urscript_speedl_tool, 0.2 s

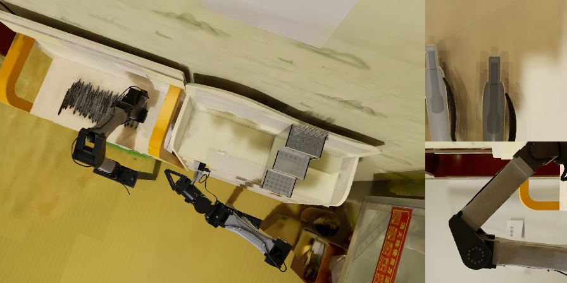R -162 1165 45, -73 -2 68, -2 100 1, 45. L -347 1491 333, 10 99 11, 93 -5 -35, 10. Camera 1508, 0 99 14, 100 0 0

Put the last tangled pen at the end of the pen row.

speedl(in_tool([-0.002, 0.000, -0.001, 0.00, 0.00, 0.00]), a=5) # right
rq_move(129) # right
speedl(in_tool([-0.001, -0.002, 0.002, -0.01, -0.01, 0.02]), a=5) # left
rq_move(247) # left
